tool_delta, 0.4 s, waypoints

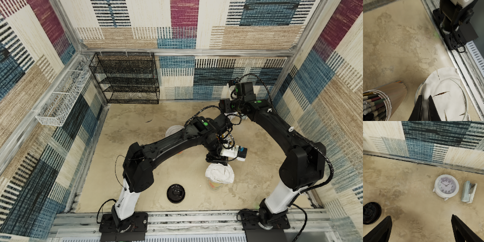R 235 625 608, -16 66 73, 98 0 21, 82. L 184 671 309, 52 82 -23, -39 -1 -92, 9. Camera 872, 0 78 62, 100 0 0

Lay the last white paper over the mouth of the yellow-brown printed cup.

R500500500500500500499 L497498504498500500497
